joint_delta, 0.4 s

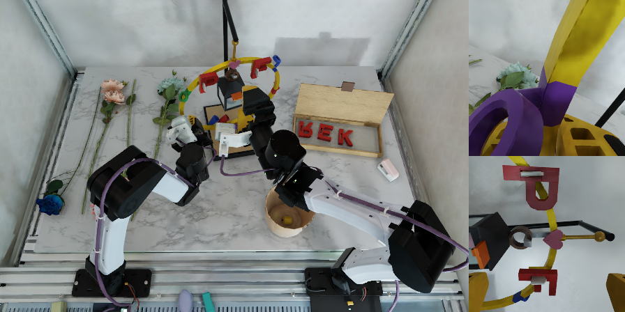R joints 48 77 48 36 24 -91, 346 -40 330, 92 38 10, -8 -7 99, 86. L joints -39 118 45 77 -52 -18, 431 118 143, 98 21 3, 18 -91 37, 12. Camera -158 -9 950, 50 -1 -87, -1 -100 1

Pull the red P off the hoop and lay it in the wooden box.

R585648624512593483501 L500500500500500500488
